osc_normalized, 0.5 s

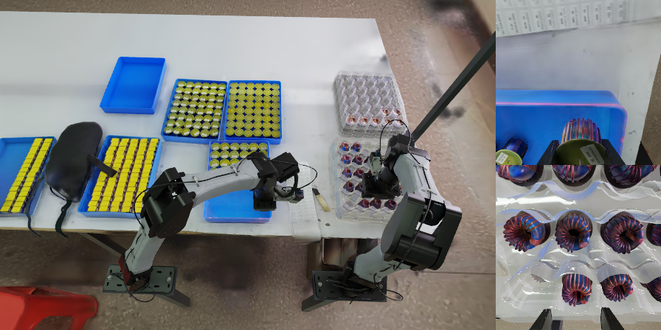R 262 -394 65, 4 2 -100, -4 -100 -2, 39. L 233 -61 46, 6 -9 -99, -100 -1 -6, 34. Camera -136 -14 913, 51 1 -86, 3 -100 0

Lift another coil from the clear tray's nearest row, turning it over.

[-0.004, 0.001, -0.001, 0.000, -0.002, 0.000, 0.17, 0.002, 0.006, -0.004, -0.003, -0.001, 0.000, 0.51]
